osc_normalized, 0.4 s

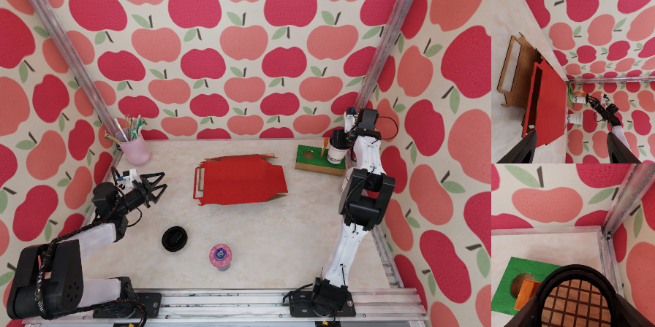R 566 -472 183, 73 -2 -68, -4 -100 -1, 71. L 354 223 190, 74 -66 -12, 1 -17 99, 64. Camera -139 -82 861, 65 1 -76, -1 -100 -2

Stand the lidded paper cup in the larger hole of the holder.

[0.009, -0.001, -0.112, 0.011, 0.012, -0.005, -0.40, 0.000, 0.000, 0.000, 0.000, 0.000, 0.000, -0.36]
